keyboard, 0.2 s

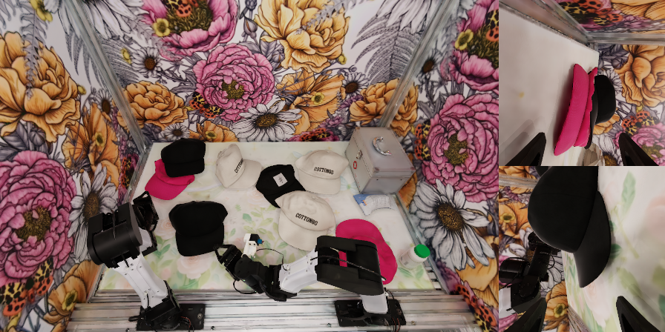R -104 808 304, -72 35 60, 32 93 -16, 71. L -409 811 517, -20 31 93, -7 -95 30, 70. Camera 866, -1 76 65, 100 1 0

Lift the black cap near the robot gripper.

R> a2 f3 s4 j1 x1 L> x1
